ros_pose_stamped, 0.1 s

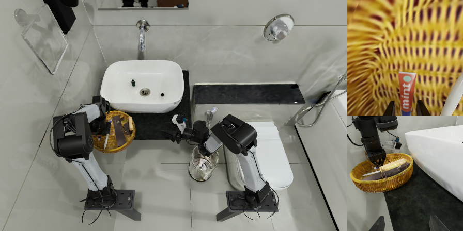R 322 72 84, 33 94 -7, 93 -34 -12, 52. L 314 424 25, 0 32 -95, 10 -94 -32, 25. Camera -151 20 905, 56 1 -83, 1 -100 -1
right_pose: {position: {x: 0.3221, y: 0.0716, z: 0.0843}, orientation: {x: -0.624, y: -0.385, z: -0.531, w: 0.425}}
right_gripper: {position: 0.0516}
left_pose: {position: {x: 0.3144, y: 0.4238, z: 0.0252}, orientation: {x: -0.986, y: -0.049, z: -0.010, w: 0.161}}
left_gripper: {position: 0.0255}

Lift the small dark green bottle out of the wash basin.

right_pose: {position: {x: 0.3221, y: 0.0716, z: 0.0844}, orientation: {x: -0.623, y: -0.385, z: -0.531, w: 0.425}}
left_pose: {position: {x: 0.3108, y: 0.4138, z: 0.0536}, orientation: {x: -0.987, y: -0.048, z: -0.020, w: 0.155}}
left_gripper: {position: 0.0344}
